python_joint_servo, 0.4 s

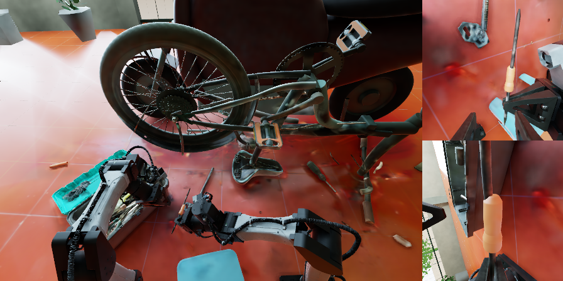R joints 64 104 63 10 -6 87, 207 163 146, 27 82 -51, -17 -48 -86, 6. L joints -1 90 80 -83 33 13, 259 214 192, -6 -55 -83, -20 -81 55, 40. Camera -79 33 887, 69 -1 -72, -4 -100 -2
right.servo_j([1.124, 1.819, 1.100, 0.179, -0.109, 1.517])
right.gripper.move(0.006)
left.servo_j([-0.015, 1.573, 1.388, -1.443, 0.581, 0.219])
left.gripper.move(0.040)

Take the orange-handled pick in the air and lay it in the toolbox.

right.servo_j([1.122, 1.857, 1.101, 0.295, -0.065, 1.518])
right.gripper.move(0.000)
left.servo_j([-0.032, 1.539, 1.389, -1.420, 0.627, 0.212])
left.gripper.move(0.041)
